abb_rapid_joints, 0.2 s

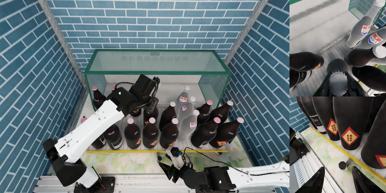R joints 92 47 18 -5 34 35, 88 -45 138, 55 69 -46, 70 -69 -20, 55. L joints -45 93 103 -57 -6 -8, 317 16 316, 56 -40 -72, -57 -82 1, 27. Camera -61 61 798, 65 -2 -76, -1 -100 1
T_ROB_R: MoveAbsJ [92.4,46.6,17.8,-5.2,34.2,35.0], vmax, fine, tool0;
T_ROB_R: g_MoveTo 55.5;
T_ROB_L: MoveAbsJ [-44.5,93.3,103.0,-56.6,-6.0,-7.6], vmax, fine, tool0;
T_ROB_L: g_MoveTo 27.0;

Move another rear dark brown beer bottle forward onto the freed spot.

T_ROB_R: g_MoveTo 55.4;
T_ROB_L: MoveAbsJ [-44.3,93.2,102.9,-51.3,-6.4,-7.6], vmax, fine, tool0;
T_ROB_L: g_MoveTo 0.0;
